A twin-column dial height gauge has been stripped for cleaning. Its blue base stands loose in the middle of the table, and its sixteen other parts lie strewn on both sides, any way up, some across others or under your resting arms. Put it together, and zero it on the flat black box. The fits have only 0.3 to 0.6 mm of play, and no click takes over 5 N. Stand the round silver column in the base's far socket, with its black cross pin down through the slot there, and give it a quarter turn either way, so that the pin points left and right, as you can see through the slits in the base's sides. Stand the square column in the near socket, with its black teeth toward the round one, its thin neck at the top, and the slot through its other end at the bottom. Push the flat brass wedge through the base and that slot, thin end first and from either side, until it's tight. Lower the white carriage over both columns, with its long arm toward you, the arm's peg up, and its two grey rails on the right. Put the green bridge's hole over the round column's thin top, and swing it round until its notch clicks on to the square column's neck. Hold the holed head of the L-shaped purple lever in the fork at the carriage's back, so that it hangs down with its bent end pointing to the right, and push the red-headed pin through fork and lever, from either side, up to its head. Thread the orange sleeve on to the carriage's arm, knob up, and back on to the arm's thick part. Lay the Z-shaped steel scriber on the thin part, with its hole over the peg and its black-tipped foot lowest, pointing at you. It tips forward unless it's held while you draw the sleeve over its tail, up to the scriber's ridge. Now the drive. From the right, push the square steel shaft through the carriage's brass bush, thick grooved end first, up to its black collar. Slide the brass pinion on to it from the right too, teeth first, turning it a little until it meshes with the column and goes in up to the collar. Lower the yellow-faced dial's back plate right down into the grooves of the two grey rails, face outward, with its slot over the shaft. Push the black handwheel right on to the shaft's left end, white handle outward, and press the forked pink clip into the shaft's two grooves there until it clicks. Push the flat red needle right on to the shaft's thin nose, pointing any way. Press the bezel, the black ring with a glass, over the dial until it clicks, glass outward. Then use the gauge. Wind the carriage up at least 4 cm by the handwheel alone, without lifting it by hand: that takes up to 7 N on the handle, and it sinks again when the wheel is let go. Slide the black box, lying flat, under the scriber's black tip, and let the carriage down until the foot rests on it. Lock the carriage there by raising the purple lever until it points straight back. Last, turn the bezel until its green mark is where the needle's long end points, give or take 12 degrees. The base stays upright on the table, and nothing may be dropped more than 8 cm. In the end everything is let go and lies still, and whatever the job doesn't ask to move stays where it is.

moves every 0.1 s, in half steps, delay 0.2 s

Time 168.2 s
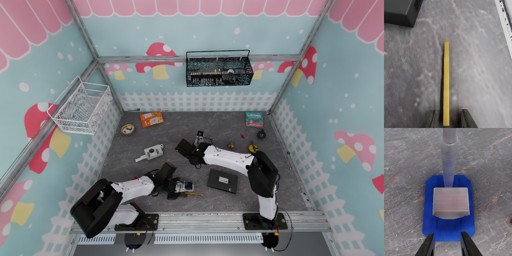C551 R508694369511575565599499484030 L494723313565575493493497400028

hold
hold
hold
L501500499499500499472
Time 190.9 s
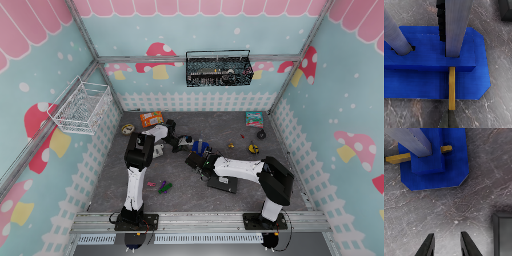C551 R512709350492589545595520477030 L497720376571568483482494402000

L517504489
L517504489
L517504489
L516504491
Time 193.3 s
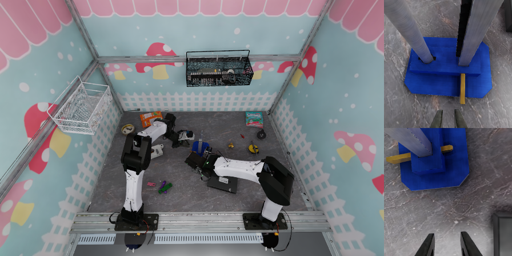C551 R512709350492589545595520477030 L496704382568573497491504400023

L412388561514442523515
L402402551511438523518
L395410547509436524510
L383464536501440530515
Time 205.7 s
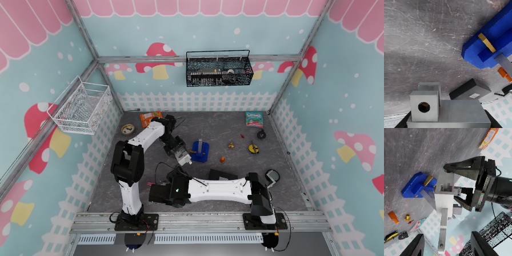C551 R488679326502553585438434543051 L489699357550584481575468558064

L504454475493494496490
L504456472492494494490
L504456469492494494490
L505456468492494494490
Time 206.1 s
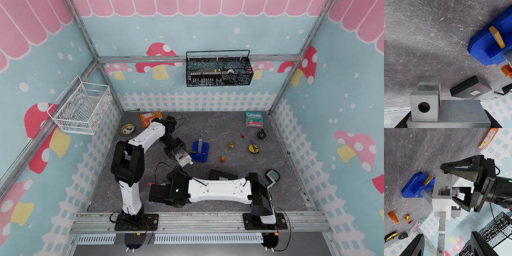C551 R488679326502553585438434543051 L489699354550583477574472562064

L504454475495496494490
L505454482497498494490
L502454487
L502456490503498494490
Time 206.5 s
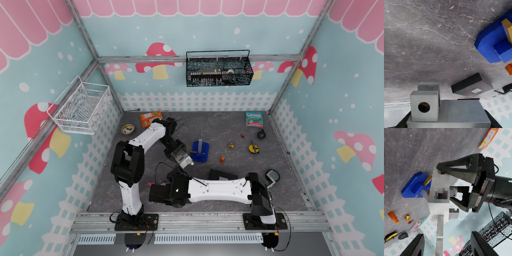C551 R488679326502553585438434543051 L490699351551582474573475564064

L502456490503498494490
L503456492503498494490
L503460492503500494490
L502472496
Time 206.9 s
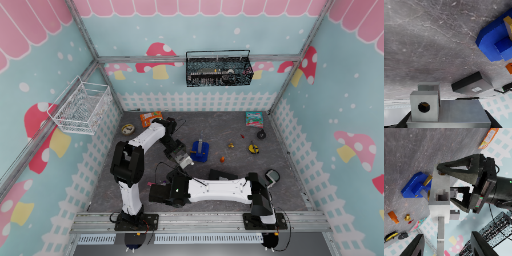C551 R488679326502553585438434543051 L490697350551582475572475565064

L501484501
L501494504
L501498504
L501500504
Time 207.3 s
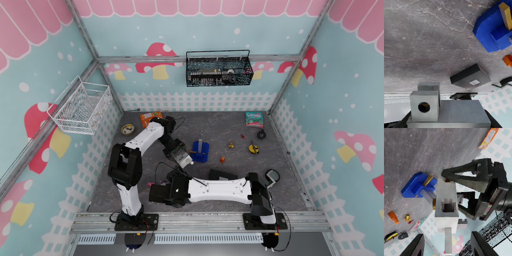C551 R488679326502553585438434543051 L490694349553581475572474565064

L501500504
L501500504
hold
hold
hold
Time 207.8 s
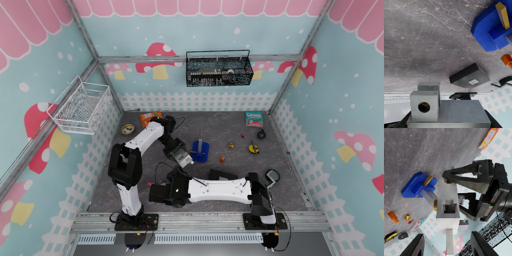C551 R488679326502553585438434543051 L490693350553581475571473564064

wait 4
R501508516500502503500
R502514528
R503518535
R506520538
R505516534
R503512527
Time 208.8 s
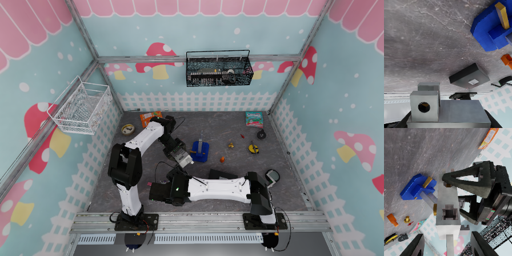C551 R487681329503552585439434543051 L490693350553581475571473564064

R502508517
R504506516
R505506517
R508510520
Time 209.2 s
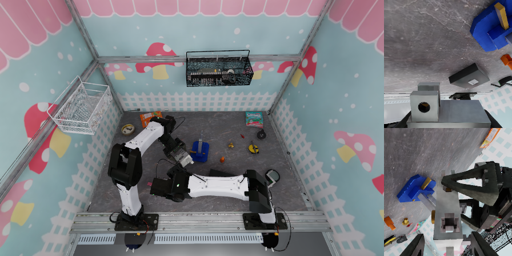C551 R487683332503552585439433542051 L490693350553581476571473564064

R508510523
R508506517
R507502510
R505500506
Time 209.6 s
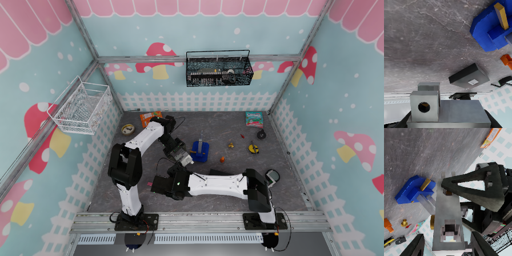C551 R487685335503552586438434542051 L490693350553581476571473564064

R506498503
R507498504
R508498503
R507498502
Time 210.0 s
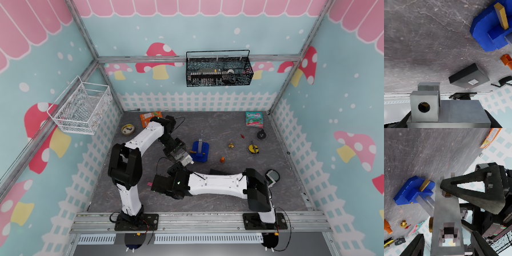C551 R487685335503552586438434542051 L490693350553581476571473564064

R506492503
R503488500
R501488499
R501494499
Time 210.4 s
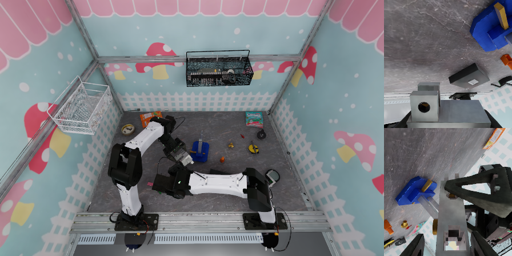C551 R488685336503553585438434543051 L490693350553581476572473564064

hold
hold
hold
hold
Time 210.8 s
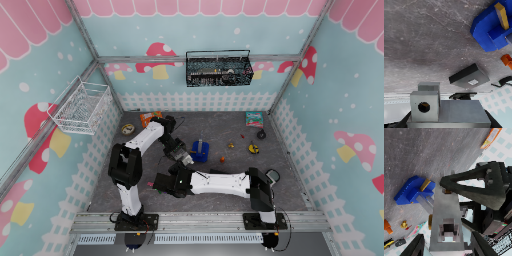C551 R488684335502553585439434543051 L490694350553581475572473564064

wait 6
R500504500501502499465
R500504500500502500465
R500502500500502500480
R500502503501502499487
R499502501500502500487
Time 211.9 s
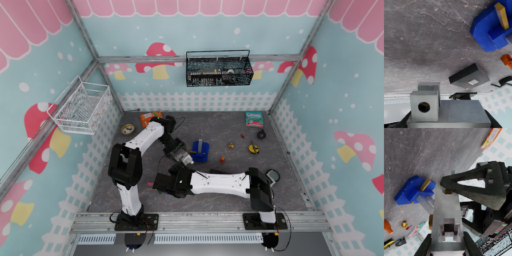C551 R488684335502553585439434543031 L490694350553581475572473564064

R499502501500502500487
L497500500500500500522
L497500500500498500522
L484476509501498501516
R494490503 L468452519503498500500
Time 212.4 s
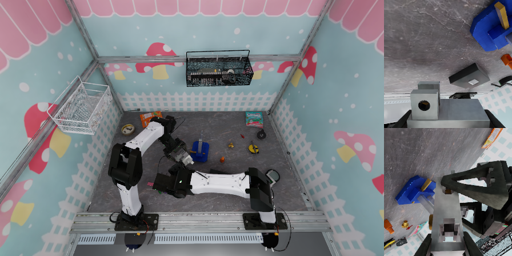C551 R489686335503554584438435544031 L490693350553581475572473564084

R496482504504500504490 L470454515
R497474508501506518490 L471464519507500499500
R501470510498512532490 L482472522513502496500
R502462514496520545490 L488464531520504492500
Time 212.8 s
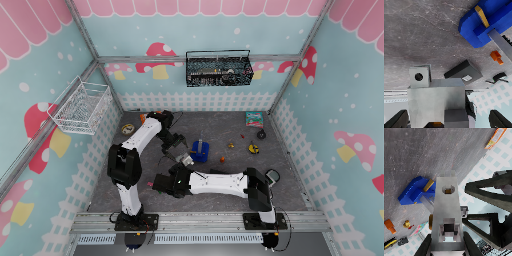C551 R488686335504554584439435545031 L488686354555581480571468563084

R504452518496524554490 L490456542527502488500
R506444521497528558490 L489454544530502488500
R506438521498528562490 L490450545533502488500
R508436523501530562490 L490438551540502484500
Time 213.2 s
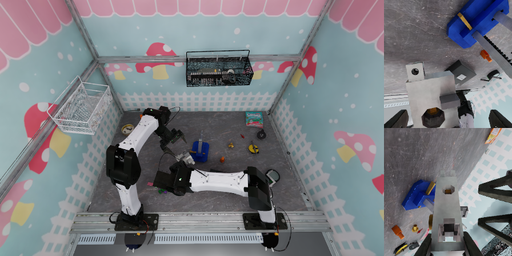C551 R488685338504557582455428552031 L487681359558580487570459559084

R508440523501530562490 L487426556544502480500
R509444524503530561490 L476420564546500473500
R508444526504530562490 L467418570546500467500
R504450518503522550490 L475438552535500473500
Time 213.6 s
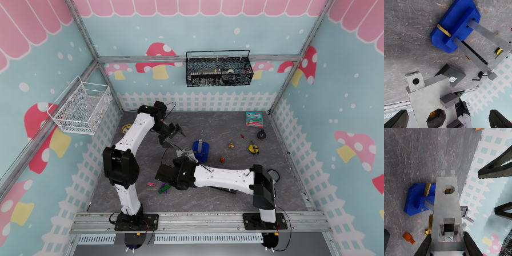C551 R489680341503558581480420557031 L486673366565576498566445551084

R507450519506524550490 L488458531525502482500
R509452521504526551490 L503474511516504491500
R511448526507530557490 L503478506514504495500
R513444531508532561490 L503482506513502496500
